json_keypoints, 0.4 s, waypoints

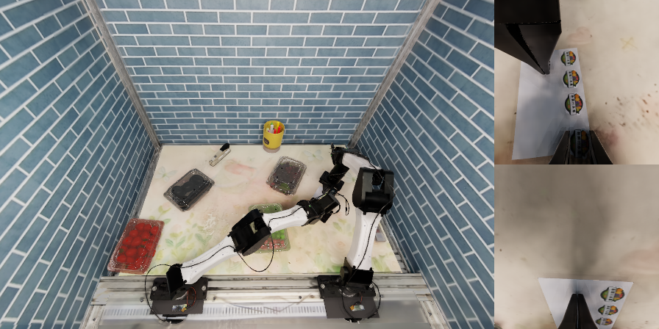R 408 -330 15, -9 18 -98, -63 -77 -8, 0. L 321 -298 15, 53 -51 -68, -70 -71 -1, 16. Camera -123 68 874, 63 -2 -77, -1 -100 1
{"right": {"points": [418.8, -351.0, 132.7, 414.5, -322.0, 15.9, 401.9, -337.4, 14.3]}, "left": {"points": [257.8, -236.4, 97.3, 308.0, -310.4, 15.3, 333.6, -284.6, 15.7]}}

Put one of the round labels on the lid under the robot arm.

{"right": {"points": [419.3, -347.2, 123.9, 417.7, -317.9, 7.1, 405.2, -333.5, 5.1]}, "left": {"points": [258.5, -236.6, 119.0, 311.7, -310.6, 39.3, 334.4, -287.4, 39.5]}}
